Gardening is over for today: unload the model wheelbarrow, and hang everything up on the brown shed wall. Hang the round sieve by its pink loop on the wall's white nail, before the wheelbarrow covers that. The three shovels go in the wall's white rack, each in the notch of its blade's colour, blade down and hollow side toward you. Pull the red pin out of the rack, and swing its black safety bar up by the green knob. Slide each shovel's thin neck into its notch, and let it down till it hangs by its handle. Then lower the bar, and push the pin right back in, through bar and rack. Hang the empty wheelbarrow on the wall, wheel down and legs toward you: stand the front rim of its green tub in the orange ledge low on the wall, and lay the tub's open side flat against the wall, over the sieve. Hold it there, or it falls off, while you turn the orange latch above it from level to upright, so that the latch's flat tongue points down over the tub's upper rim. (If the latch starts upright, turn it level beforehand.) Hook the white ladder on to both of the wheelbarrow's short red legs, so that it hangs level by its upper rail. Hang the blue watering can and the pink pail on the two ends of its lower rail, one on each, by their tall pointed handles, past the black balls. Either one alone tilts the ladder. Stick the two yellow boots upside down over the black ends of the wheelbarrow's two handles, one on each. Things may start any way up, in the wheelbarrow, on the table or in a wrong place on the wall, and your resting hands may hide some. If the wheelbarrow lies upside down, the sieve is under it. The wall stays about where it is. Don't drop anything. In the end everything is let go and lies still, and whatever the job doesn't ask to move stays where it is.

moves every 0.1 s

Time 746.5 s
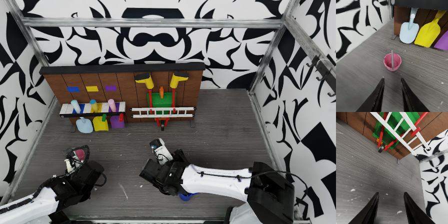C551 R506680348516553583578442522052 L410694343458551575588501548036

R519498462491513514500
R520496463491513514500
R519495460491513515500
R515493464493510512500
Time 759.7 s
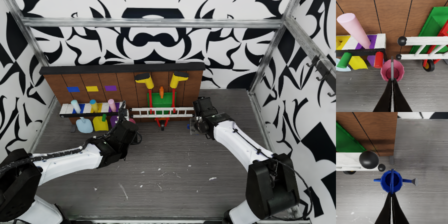C551 R533680383499583555600497505005 L459679378497552585600501503005

R498496511 L500498510
R498497511 L500498510
R498497508 L500497508
R498497508 L500497508
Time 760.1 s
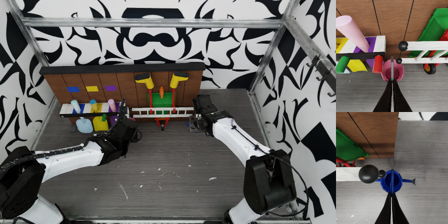C551 R533680385499583555600497505005 L459679381497552585600501503005

R499497509 L500497509
R499497511 L500498510
R498497512 L500498511
R498497509 L500498508
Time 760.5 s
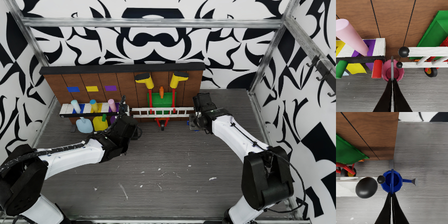C551 R533680388499583555600497505005 L459679383497552585600501504005

R498497505 L500498505
R499497502 L500498502
R496497502 L503498502
R493497502 L505498502
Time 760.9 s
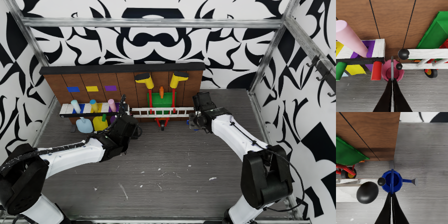C551 R533680389499583555600497505005 L460678384497552585600501503005

R490497501 L508498502
R488497501 L509499501
R489497501 L507499500
R488498500 L508500499
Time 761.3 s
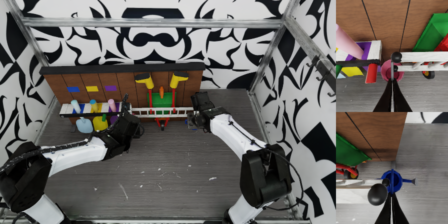C551 R531679389498583556600498506005 L462678385498552586600500502005

R489498500 L507500499
R488498500 L507500500
R488498500 L506500499
R490498499 L504500499500497502496
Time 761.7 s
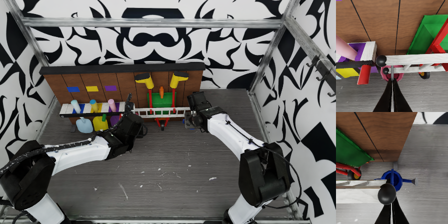C551 R528679389498583556600498506005 L466678385499551586600500501005

R490499499 L503501498500497502496
R489499498 L503502498500497502496
R488499498 L504502498500497502496
R488500497 L505502498500498502496
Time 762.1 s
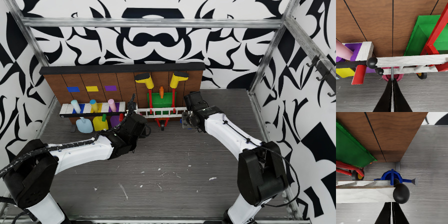C551 R525679389498582557600498507005 L468678385499551586600500501005

R491500497 L503501499500498502496
R495500498 L500501498500497502496
R498499498 L497502498500497502496
R499500498 L496502498500497502496
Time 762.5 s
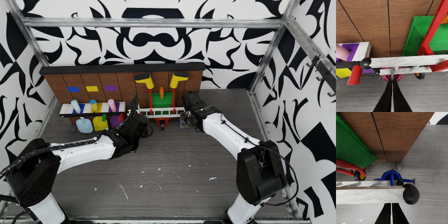C551 R523679389498582557600498506005 L470678385499551586600500501005

R498499498 L496502498500497502496
R498500497 L496502498500498502496
R498500498 L497502498
L498502499
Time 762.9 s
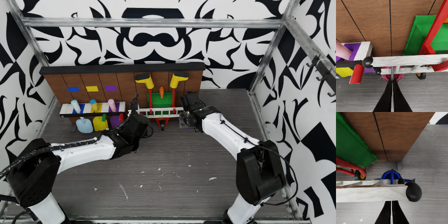C551 R523679389499583556600498505005 L469678385497551586600501503005

L498502499
L499502499
L499502499
L499502499
L499502499
L499502499
L500502499
L500502499
L500502499
L499502499
L499502499
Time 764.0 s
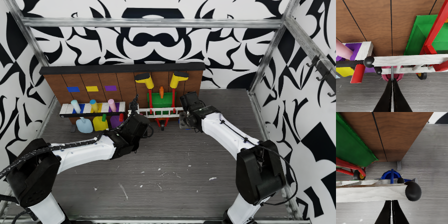C551 R523679389499583556600497505005 L469678385497551586600501503005

hold
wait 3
R497498500
R495497501
R493496501
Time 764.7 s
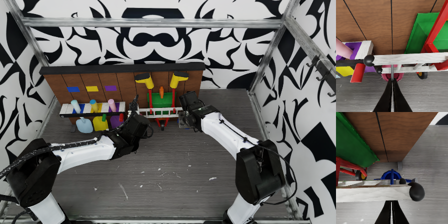C551 R522678389499583556600498506005 L469678385496551586600502503005

R496498501
hold
R503502498
R503502498
R503501498
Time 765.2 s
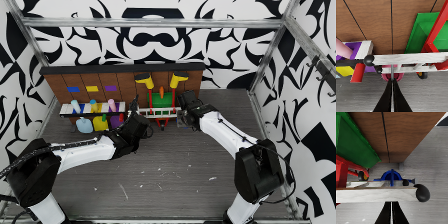C551 R520678390498582557600498506005 L469678385496551586600502503005

R503501499
R502501499
hold
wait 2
R502506500 L498505498
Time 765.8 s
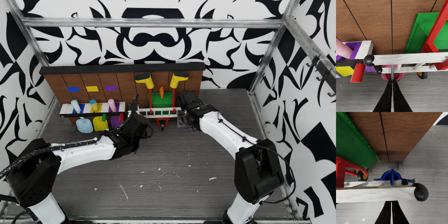C551 R521678389499583556600497505005 L468679385496551586600502503005

R503511500 L496510496
R503511500 L497509497
R502510499
R501508499499499500518 L500500499500500499518
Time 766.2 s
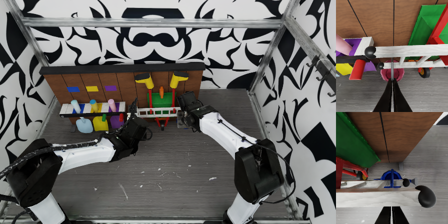C551 R521679390499582557600498505006 L468681384496551586600502503006

R501507498499499500518 L500501499500500500518
R501507498499499500514 L500501499500500500514
R501507498
R501505499
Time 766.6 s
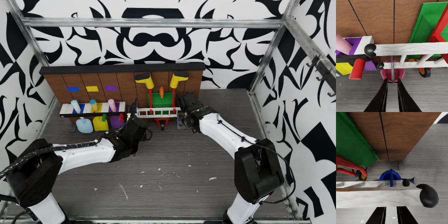C551 R521680389499583556600497505021 L467681384496551586600502503021

R500502500
hold
hold
R501489491 L501492487
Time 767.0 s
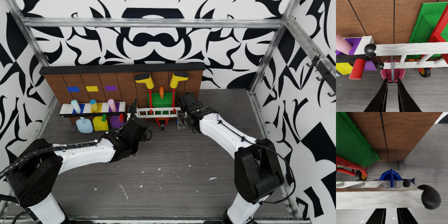C551 R521680389499583556600498506021 L467681384496551586600502503021

R501477482 L501485474
R501477482 L500485476
R509469478502501500500 L487481477
R515465474504501501500 L474483478499497501500
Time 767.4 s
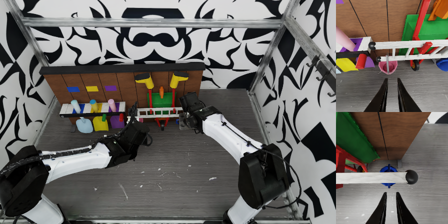C551 R523676385499583556600498506021 L469676376501550586600499499021

R515471476504501500500 L472490480498496503500
R523475474505501500500 L467488483497497503500
R529481474505501499500 L462490487497497503500
R533485474505502498500 L459494487496498503500
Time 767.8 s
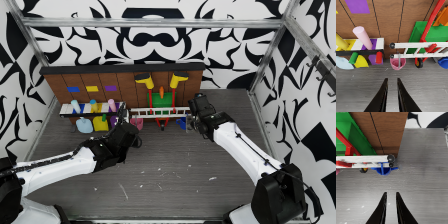C551 R529669378498580560600498505021 L460670371499550586600498502021

R533480475507501499500 L458493486496499503500
R530479477508500499500 L462493486496501503500
R529482478507500499500 L465495486495502504500
R519486484505500499500 L476499489495502504500
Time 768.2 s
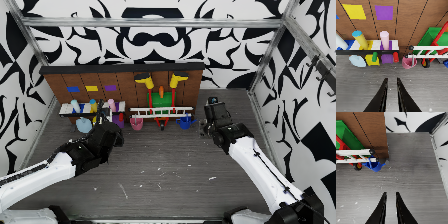C551 R539664371500575566600498502021 L449666368498551586600496504021

R508491491 L481501491495503504500
R501496495 L483504491495503505500
R501499496 L481504492495503504500
R501499496 L484501492496502504500
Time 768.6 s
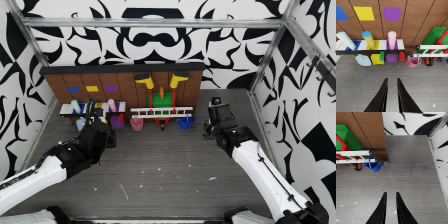C551 R541662370500574568600497503021 L442664366498552585600497503021

R501499496 L488501493497502503500
R501499496 L490503494497502503500
R501498497 L489504495497502503500
R500498498 L489503495497502503500
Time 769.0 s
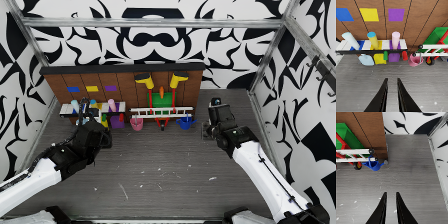C551 R541662369500574567600497503021 L439663365499553585600498503021

L490502495497502503500
L492502496497502503500
L495504497497501503500
L497504497497501503500
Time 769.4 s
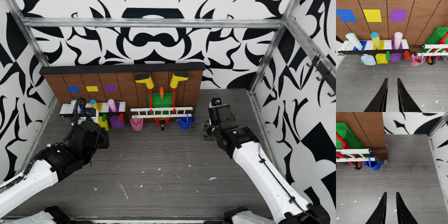C551 R541662369500574567600497503021 L438663364499553585600498502021

L498504498498501502500
L498504498498501502500
L498503498
L498503499
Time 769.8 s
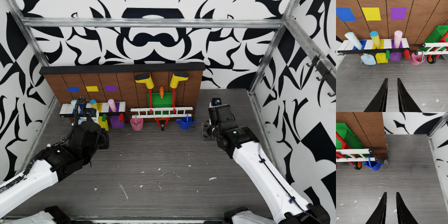C551 R541662369500574567600497503021 L437664364499554584600499502021

L498502499
hold
hold
hold
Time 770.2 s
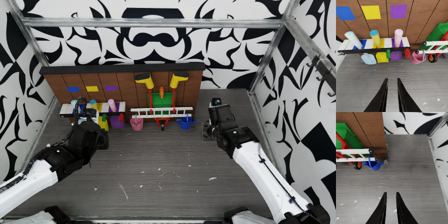C551 R541662369500574567600497503021 L437664363499555584600500501021

hold
hold
hold
hold
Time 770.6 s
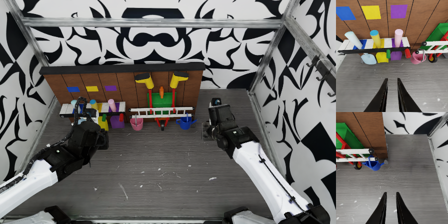C551 R541662369500574567600497503021 L437664363499555584600500501021

hold
hold
hold
hold
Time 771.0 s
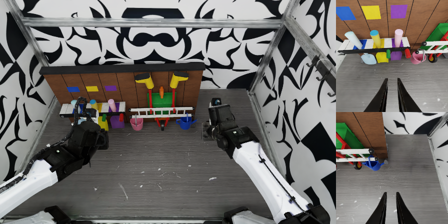C551 R541662369500574567600497503021 L437664363499555584600500501021

hold
hold
hold
hold
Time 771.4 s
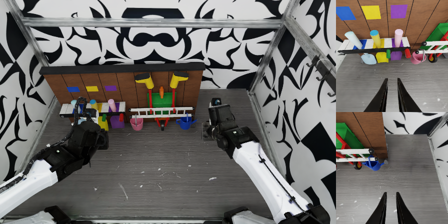C551 R541662369500574567600497503021 L437664363499555584600500501021

done
